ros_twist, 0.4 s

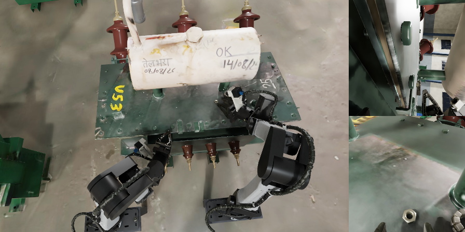R 420 -255 25, 69 61 -39, 61 -78 -12, 36. L 291 -6 10, 90 -38 -21, 19 -8 98, 72. Camera 58 -22 803, 38 -2 -92, -10 -100 -1

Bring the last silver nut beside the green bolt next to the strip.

right_twist: {linear: {x: 0.001, y: 0.000, z: 0.001}, angular: {x: 0.00, y: 0.00, z: 0.00}}
right_gripper: {position: 0.036}
left_twist: {linear: {x: 0.001, y: 0.001, z: 0.000}, angular: {x: 0.00, y: 0.00, z: 0.00}}
left_gripper: {position: 0.072}
